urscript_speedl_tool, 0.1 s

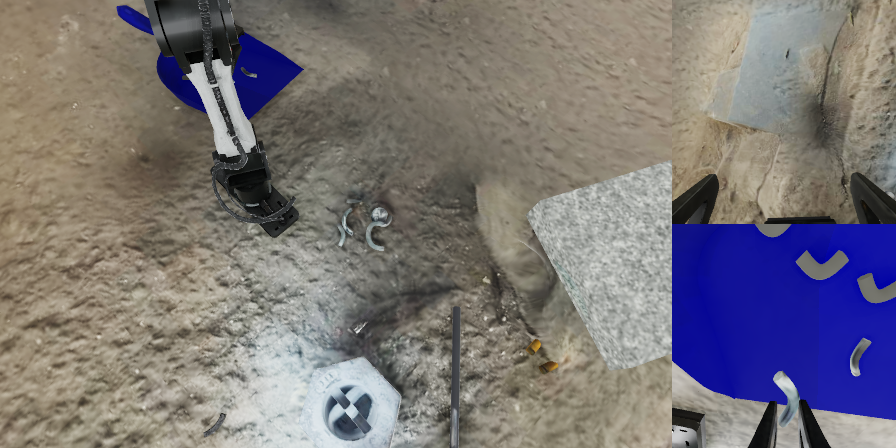R -229 705 637, 0 100 -7, 52 6 85, 15. L 219 464 -416, -34 89 -30, -68 -1 74, 94. Camera 772, 0 92 39, 100 0 0

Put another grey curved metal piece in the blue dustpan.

speedl(in_tool([-0.002, -0.008, 0.090, 0.00, 0.00, 0.00]), a=5) # right
rq_move(255) # right
speedl(in_tool([0.000, 0.000, 0.000, 0.00, 0.00, 0.00]), a=5) # left
rq_move(0) # left
